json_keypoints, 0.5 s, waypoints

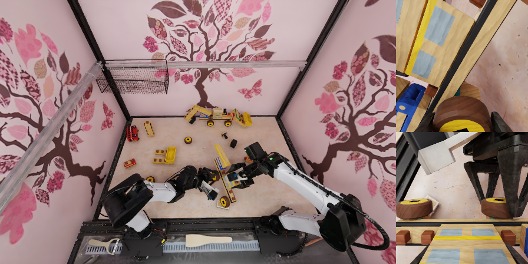R 181 -104 148, -2 65 -76, 93 30 22, 63. L 219 -29 105, 36 -86 -37, -37 23 -90, 51. Camera -123 63 887, 63 -1 -77, -2 -100 0
{"right": {"points": [183.7, -182.1, 239.4, 142.2, -116.8, 138.7, 219.4, -92.1, 157.3]}, "left": {"points": [175.4, 73.9, 149.5, 205.8, -20.4, 73.1, 231.9, -37.1, 137.1]}}

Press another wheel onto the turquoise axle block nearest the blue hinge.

{"right": {"points": [184.2, -183.7, 238.5, 149.6, -116.2, 139.3, 214.4, -96.0, 154.8]}, "left": {"points": [173.4, 80.8, 153.2, 207.1, -14.2, 82.0, 228.3, -27.9, 133.9]}}
